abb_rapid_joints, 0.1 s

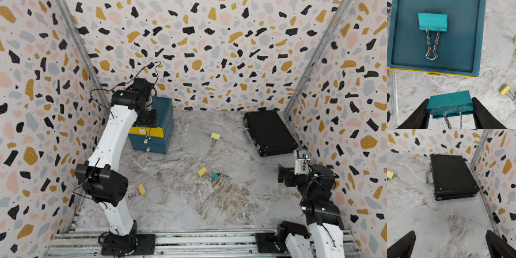R joints -13 27 32 -32 -4 -12, 233 -347 210, 88 -14 -46, -7 -98 16, 89. L joints -12 102 117 -79 -6 -7, 398 247 281, 45 0 -89, -4 -100 -2, 52. Camera -147 76 874, 66 -3 -75, -1 -100 3
T_ROB_R: MoveAbsJ [-12.9,27.5,31.9,-32.5,-3.9,-11.7], vmax, fine, tool0;
T_ROB_R: g_MoveTo 89.2;
T_ROB_L: MoveAbsJ [-12.1,102.5,117.1,-79.0,-6.0,-7.0], vmax, fine, tool0;
T_ROB_L: g_MoveTo 51.9;

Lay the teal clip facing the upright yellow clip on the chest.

T_ROB_L: MoveAbsJ [-12.1,107.0,122.6,-77.7,-2.5,0.9], vmax, fine, tool0;
T_ROB_L: g_MoveTo 11.1;
